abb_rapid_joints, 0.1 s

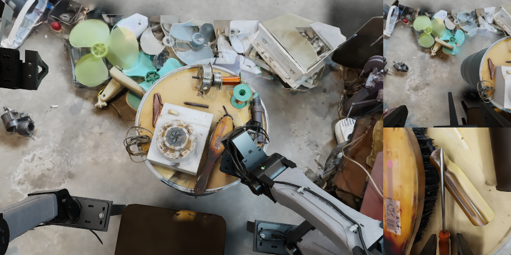R joints 44 79 35 -27 3 53, 190 -119 19, 25 19 -95, -13 -97 -22, 26. L joints 13 77 99 -85 7 11, 273 344 304, 45 -1 -89, 0 -100 2, 92. Camera 53 -21 822, 26 3 -97, 12 -99 0
T_ROB_R: MoveAbsJ [44.2,78.9,35.1,-27.4,2.9,52.5], vmax, fine, tool0;
T_ROB_R: g_MoveTo 26.1;
T_ROB_L: MoveAbsJ [12.5,77.1,98.7,-84.9,7.0,11.0], vmax, fine, tool0;
T_ROB_L: g_MoveTo 92.0;

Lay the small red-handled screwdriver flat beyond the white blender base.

T_ROB_R: MoveAbsJ [43.8,78.9,35.0,-26.9,2.0,51.8], vmax, fine, tool0;
T_ROB_R: g_MoveTo 26.0;
